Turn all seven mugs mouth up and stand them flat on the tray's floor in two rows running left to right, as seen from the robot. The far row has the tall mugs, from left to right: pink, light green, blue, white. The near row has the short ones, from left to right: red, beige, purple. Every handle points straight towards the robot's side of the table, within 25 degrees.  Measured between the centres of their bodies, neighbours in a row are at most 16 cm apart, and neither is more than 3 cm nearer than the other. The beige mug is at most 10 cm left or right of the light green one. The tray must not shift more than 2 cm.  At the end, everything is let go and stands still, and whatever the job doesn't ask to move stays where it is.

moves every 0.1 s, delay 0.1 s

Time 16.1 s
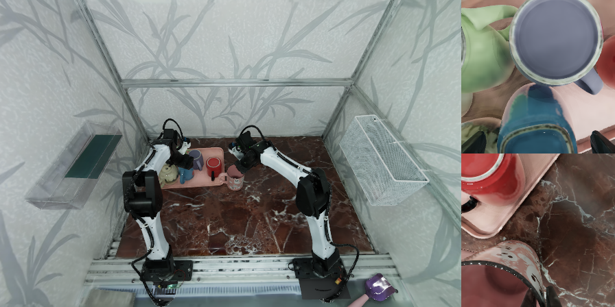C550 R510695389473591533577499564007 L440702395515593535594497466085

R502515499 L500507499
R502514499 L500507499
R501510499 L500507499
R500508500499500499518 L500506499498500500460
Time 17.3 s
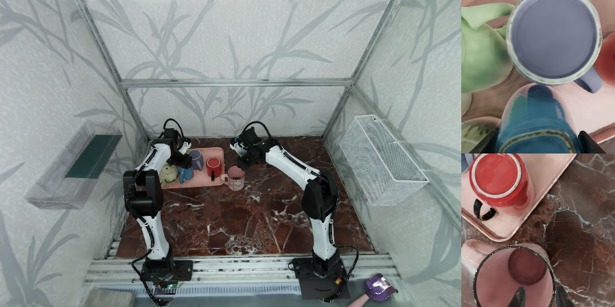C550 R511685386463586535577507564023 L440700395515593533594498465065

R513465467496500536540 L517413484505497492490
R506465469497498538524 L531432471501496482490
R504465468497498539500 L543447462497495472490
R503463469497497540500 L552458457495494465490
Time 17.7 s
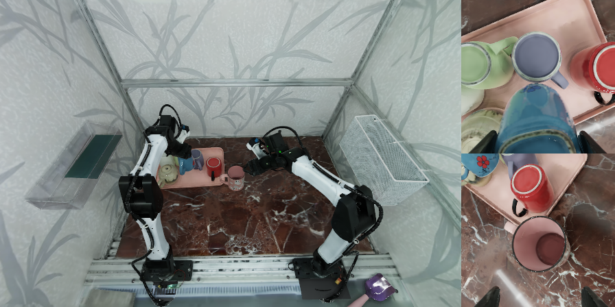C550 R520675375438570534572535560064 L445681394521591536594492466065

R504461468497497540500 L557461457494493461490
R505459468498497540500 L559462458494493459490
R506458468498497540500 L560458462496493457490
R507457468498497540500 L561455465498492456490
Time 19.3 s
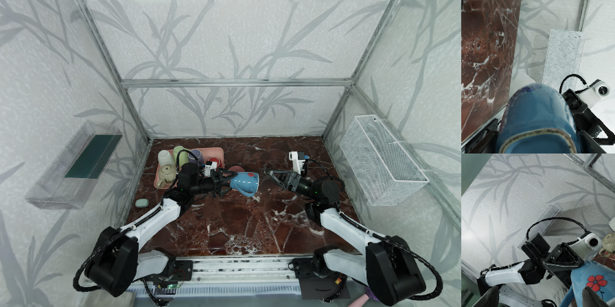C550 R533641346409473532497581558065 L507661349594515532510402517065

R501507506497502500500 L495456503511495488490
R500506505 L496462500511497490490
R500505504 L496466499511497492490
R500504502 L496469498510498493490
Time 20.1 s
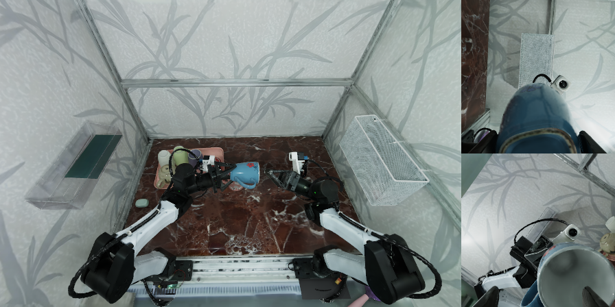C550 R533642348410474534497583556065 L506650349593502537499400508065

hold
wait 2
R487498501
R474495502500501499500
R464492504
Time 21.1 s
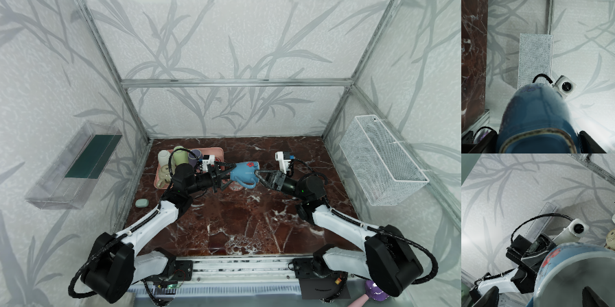C550 R520643348409476533497584553065 L505650349593501537498400508065

R500489503504503501460
R499489501504501501460
R499489501504501501473
R499490500503501501483
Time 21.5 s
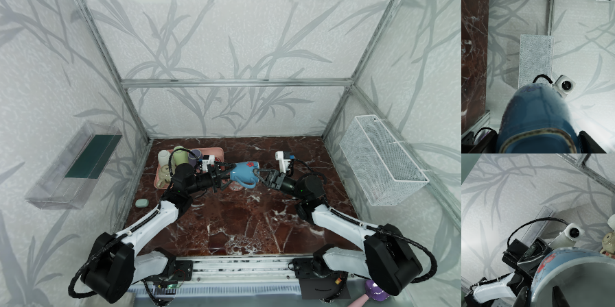C550 R520642349410476535499583555013 L505650350593502537498400509065

R500495502499501501492 L501499499503501500490
R501495503497501502493 L501499499504501501490
R501496503497501502493 L501499499504501501490
R501496503497501502493 L501499499504500501490
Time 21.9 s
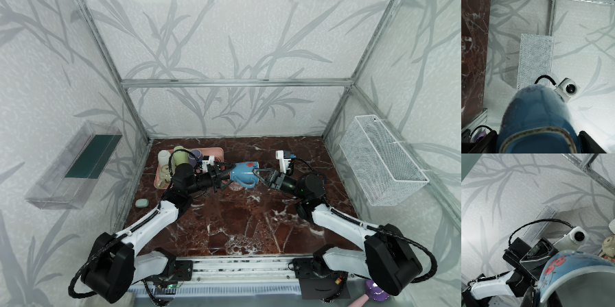C550 R520641348409475534500581558008 L505650350593502537498401512064

R501496503497501502493 L501499500504500501527
R501497503497501502493 L500499500504500501527
R508499502498501500493 L489500500503500501523
R515496495506499497493 L478506499495500500500
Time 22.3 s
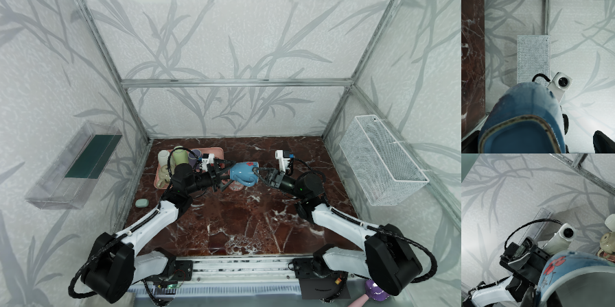C550 R520643351410478538500586550008 L505649350593500537499400502089

R503509492510495485493 L465510505495501503500
R489520489513492475493 L460515508496503507500
R468531485516488465493 L462526517498507515500
R457538484518486459493 L466533524498510521500
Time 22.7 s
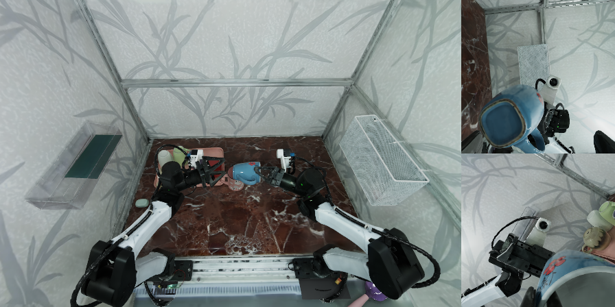C550 R520648353408495540516587547008 L491648355591501541506401491090

R453545485518486455493 L468536529500511525500
R455555491516487453493 L467543528500511526500
R458561494515488452493 L466548524499511526500
R460560495515487452493 L465549522498511526500
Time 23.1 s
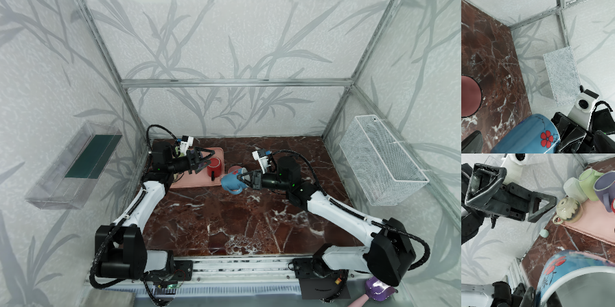C550 R505658351409528531541572555008 L481652369590517540529408475090

R461556496515486453493 L464548520498511526500
R462550496515486455493 L464546518499510526500
R463548498514485456493 L463546517499508526500
R464547498512486456493 L462546517499507526500
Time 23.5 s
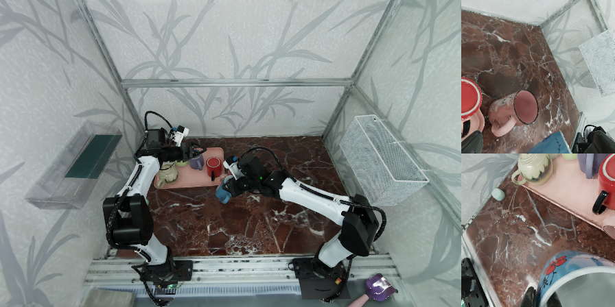C550 R487678351434570528567537565008 L466663384584539538554429455090

R468544498510486459493 L461544519498506526500
R474542497508487462493 L460543521499505525500
R491529496505489473493 L459542521499504525500
R503517496503491483493 L459542521499504525500
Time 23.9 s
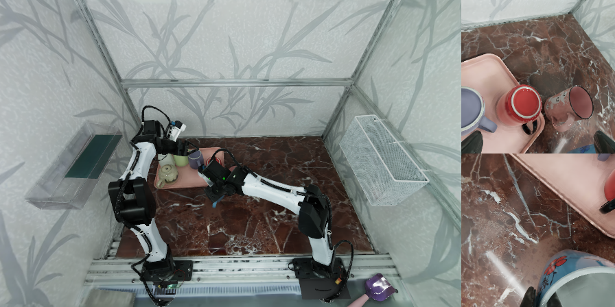C550 R474689351458586529570510571008 L455670396574554541567453443090

R510507494501492491493 L459541523499503524500
R506501497501492496493 L459541524500503524500
R500498498501492499493 L458542524500502523500
R497497498500492500493 L457542524501502523500
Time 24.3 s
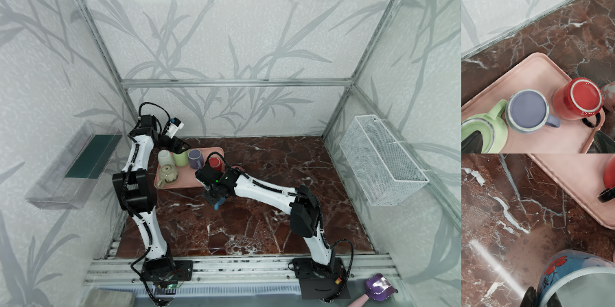C550 R476693350468590530569501572008 L439678410557567548572488432090

R497497498500493501493 L461540522500501521500
R497497498500494501493 L464537520500500519500
R497499498499496501493 L477530509496498511500
R497499498499497502493 L488524500492497504500
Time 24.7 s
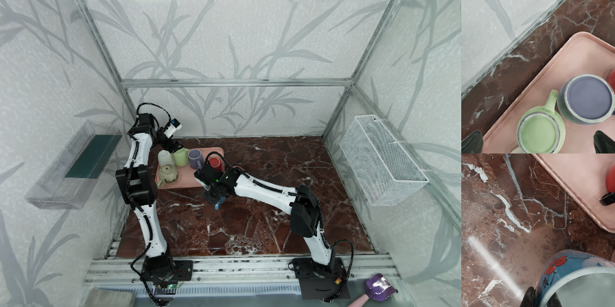C550 R476692349467590528565500576008 L429684419543572554569512429090

R498499499 L495520493490495498500
R498499499 L498518491489495495500
R499498500 L500521489487494494500
L500521488486494493500
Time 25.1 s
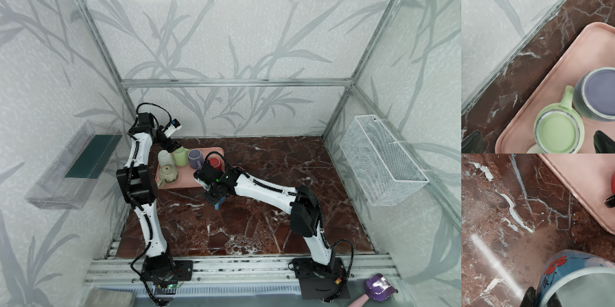C550 R475692349466590527564501577008 L426685422540573556567519428090

L501520488487494493500
L501516489489494494500
L501508491492495495500
L502505494495497497500
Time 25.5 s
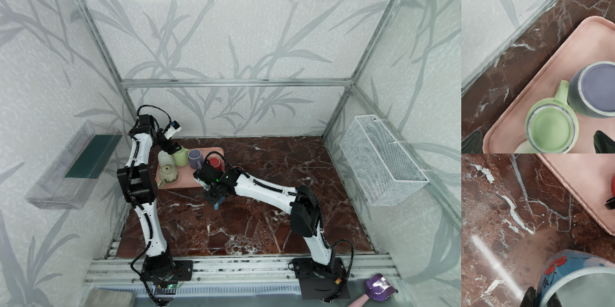C550 R475692349465590527563501577008 L426688420540575552570511429090

L502504496497499498500
L501502498
L501502499
R501498500
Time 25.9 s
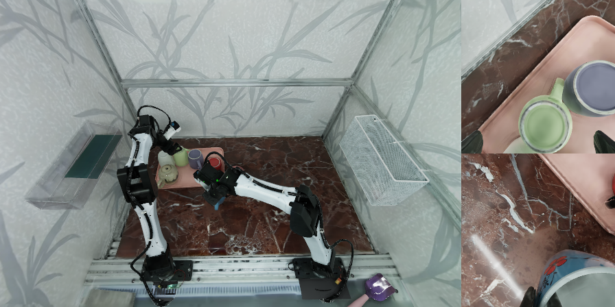C550 R475692349466590527563501577008 L426689418541576550572507431090

R501498500
R500498500
R500498500 L501498501
L500498501
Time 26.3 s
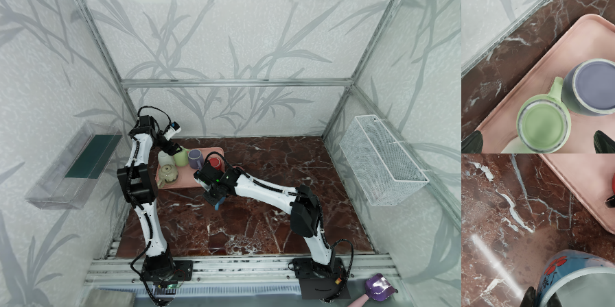C550 R475692349466590527564501577008 L426690418541577549572507431090

L500498501
L501498501
L501498501
L501498501
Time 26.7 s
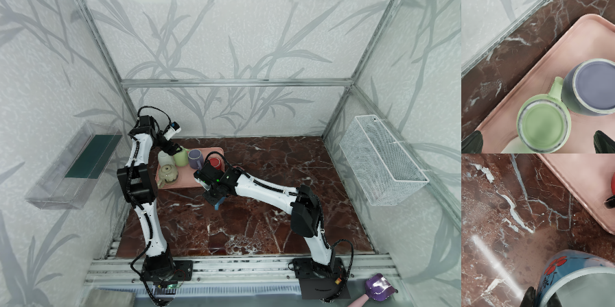C550 R475692349465590527564502577008 L427690418541577549572507431090

R501508501500501498493 L504505504501502498494
R502515501499501496493 L508512507501504495494
R503523501498500495493 L509524507499506494500
R503531501498500494493 L509534507497506494500
R503535501498500495493 L506534504496505497500
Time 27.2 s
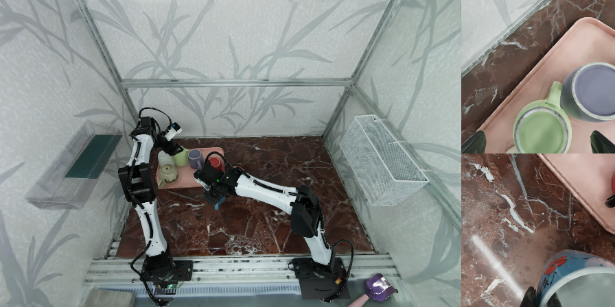C550 R476693349466590527564502577008 L429696419547575547569502428085

R502535502498500495493 L503527502497504499500
R500529503499500496493 L501512501
R499522504499500497493 L501504502
R499520503499500497493 L501501502
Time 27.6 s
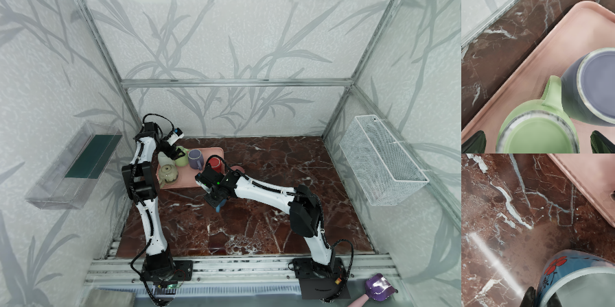C550 R476697349466590526564502577008 L429702419548576543567499426085

R500521502499500496493
R501521501498500495493
R501521501498500495493
R502519501498500495493
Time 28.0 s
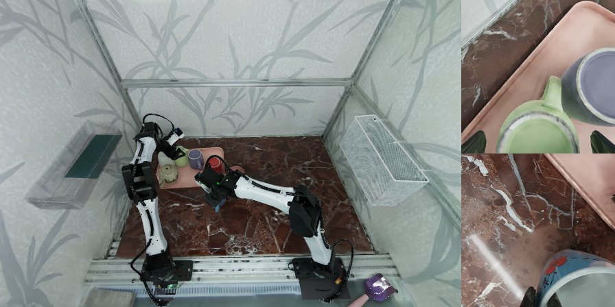C550 R476698349466590526564501577008 L429703419549576543567499426085

R501513501499500497493
R501504501500500499517 L500498501501500500460
R501501501501500499517 L500497501501500500460
R501489501500500499514 L500498501501500500460
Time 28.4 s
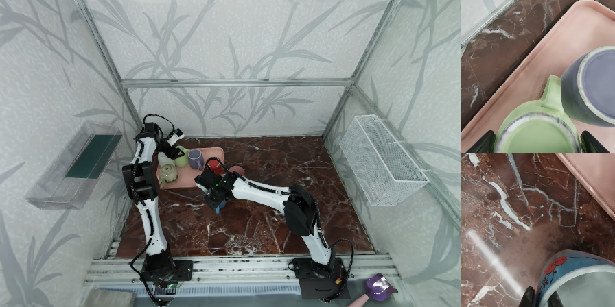C550 R476702349469592526564500577016 L429703420549576543567499425069

R503478498 L500499501501500500460
R512467500495504506500 L499482508505500501460
R524466501490507511500 L498465515508499502490
R543467503482514522500 L498443518513499502490
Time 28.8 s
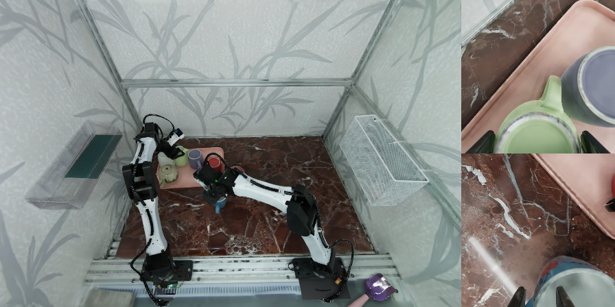C550 R475695352466590527566502575023 L429703420549576543567499425069

R550461506477519534500 L499425517518500502490
R549458506475521543540 L501417512521500501490
R540456508475521548540 L503412508523500500490
R532456506475520551524 L515408497520499493490
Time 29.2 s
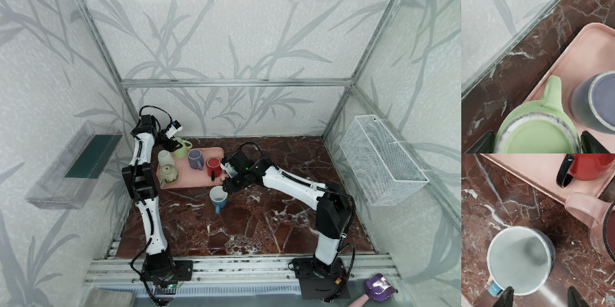C550 R497687359449583522577533554052 L428692426547572551567509426069

R530456505475519552500 L526400490519497486490
R531454505475518552500 L545405473511496474490
R532450505476517553500 L560415461503494464490
R534447506478517553500 L571426454496494457490
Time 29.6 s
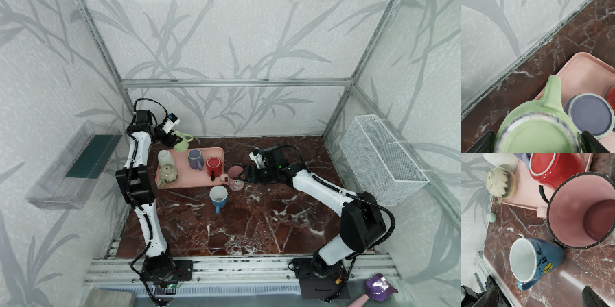C550 R516678366421554528559579514065 L435674419553561558573501432069

R536446506478517553500 L578431453493495453490
R533446505481515549500 L577432454493495451490
R530447505484512545500 L573431454493494450490
R516456499491505532500 L569436455494493450490
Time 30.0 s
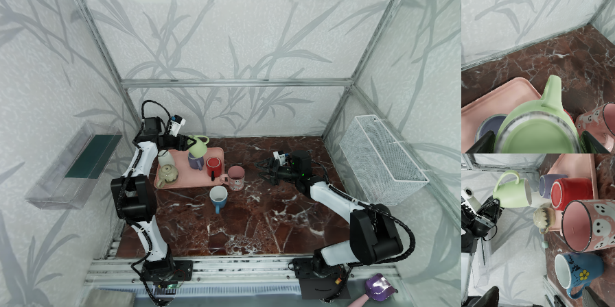C550 R530671371413526541522596486065 L456668404570547554571462441069

R504466494496499520500 L567439456495493450490
R496476489500496511500 L565444455494493451490
R496486488501495506500 L562446455494492451490
R496491488501496504500 L558445454493490451490
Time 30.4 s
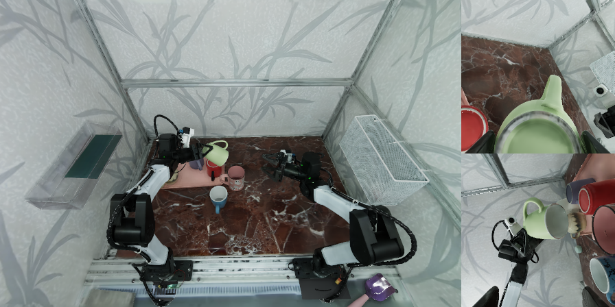C550 R534664374412511546501598480065 L479666388581526553551424460069

R496495488501496503500 L553443455493487450490
R497497490501496502500 L544441460495485453490
R497499493 L534439466496483455490
R498500496 L512439483502484465490
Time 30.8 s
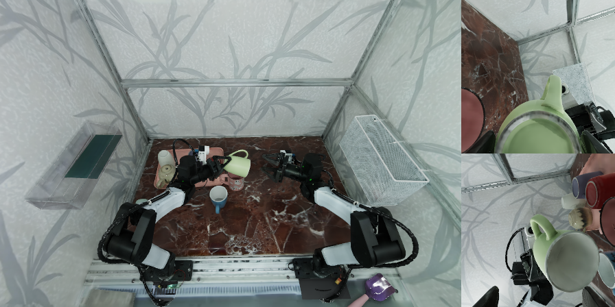C550 R533662371410507544499598481065 L502666371584510554522404483069

R499501498 L495440496507485473490
L484442505511487480490
L482447504513489485490
L486452500513493488490
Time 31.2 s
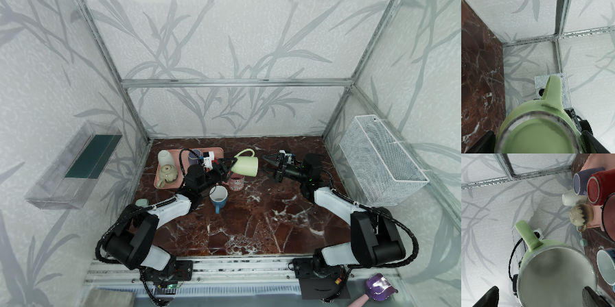C550 R533662371410507542499598481065 L507662368579501561508401491069

L487454498513494489490
L490458497513496490490
L493467497511497492490
L497480498508499495490
